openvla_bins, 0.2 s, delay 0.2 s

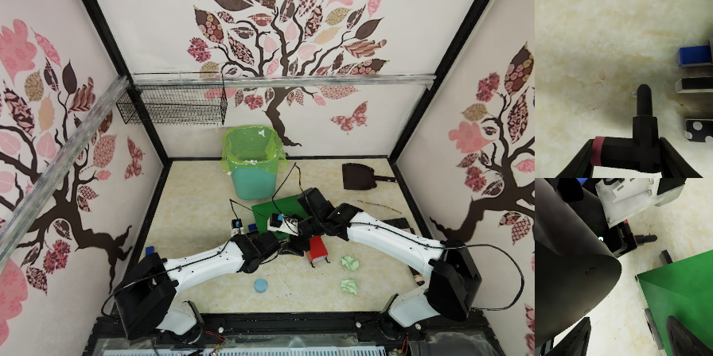R 44 202 769, -69 48 55, 2 -74 67, 70. L -110 257 834, -33 14 94, 94 -7 34, 57. Camera 889, -1 -64 -76

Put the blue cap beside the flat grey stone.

128 127 128 128 129 128 193 125 123 132 128 128 128 43
